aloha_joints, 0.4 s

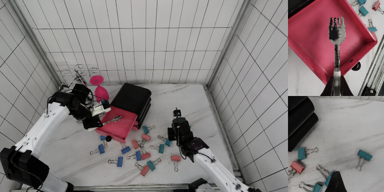R joints 22 59 37 -21 14 11, 301 -222 146, 75 6 -66, 9 -100 1, 0. L joints -16 91 91 -79 24 43, 285 156 215, 5 -45 -89, -88 -44 17, 12. Camera -115 -57 901, 65 -1 -76, -1 -100 0
[-0.271, 1.592, 1.586, -1.377, 0.427, 0.758, 0.13, 0.391, 1.026, 0.654, -0.370, 0.238, 0.195, 0.00]

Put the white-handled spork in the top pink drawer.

[-0.387, 1.791, 1.820, -1.406, 0.457, 0.765, 0.00, 0.391, 1.026, 0.654, -0.370, 0.238, 0.195, 0.00]
